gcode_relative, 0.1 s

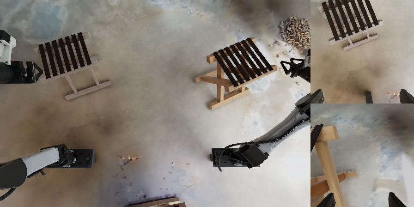R 484 -714 339, 84 37 -40, 34 -93 -15, 66. L 276 424 617, 49 1 -87, 1 -100 -1, 93. Camera 0 -2 1138, 30 -1 -95, 0 -100 1

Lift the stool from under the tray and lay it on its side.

T1 G91 G1 X-1.9 Y-0.6 Z-13.8 A0.2 B-1.3 C0.3 S65.1
